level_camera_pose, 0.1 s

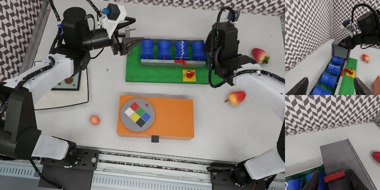R 294 632 456, 29 49 82, 95 -3 -32, 46. L -14 539 407, 93 11 35, 35 0 -94, 70. Camera 799, 1 94 33, 100 -1 0
R573658364529549582595497468046 L497635352593511535535500406070

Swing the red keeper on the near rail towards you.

R569654354526558577596497471046
